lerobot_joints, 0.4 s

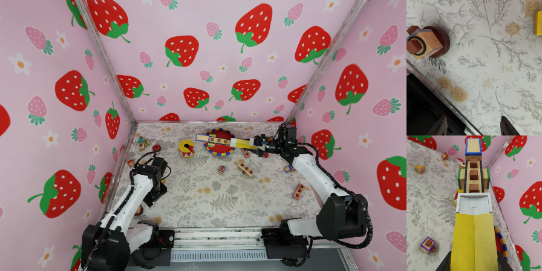R joints 5 80 62 -19 -56 -65, 348 -133 269, 37 87 -34, 85 -16 50, 38. L joints -11 66 48 -77 -9 -62, 148 298 116, -4 15 -99, 75 -64 -13, 52. Camera -114 86 904, 63 -2 -78, -2 -100 2
{"right_j1.pos": 4.6, "right_j2.pos": 80.3, "right_j3.pos": 61.8, "right_j4.pos": -18.6, "right_j5.pos": -56.4, "right_j6.pos": -64.7, "right_grip.pos": 41, "left_j1.pos": -11.4, "left_j2.pos": 65.7, "left_j3.pos": 48.1, "left_j4.pos": -76.6, "left_j5.pos": -8.5, "left_j6.pos": -61.5, "left_grip.pos": 56}

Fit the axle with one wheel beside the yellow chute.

{"right_j1.pos": 4.6, "right_j2.pos": 80.3, "right_j3.pos": 61.8, "right_j4.pos": -18.6, "right_j5.pos": -56.4, "right_j6.pos": -64.7, "right_grip.pos": 0, "left_j1.pos": -11.9, "left_j2.pos": 59.6, "left_j3.pos": 38.4, "left_j4.pos": -72.5, "left_j5.pos": -23.4, "left_j6.pos": -83.1, "left_grip.pos": 57}
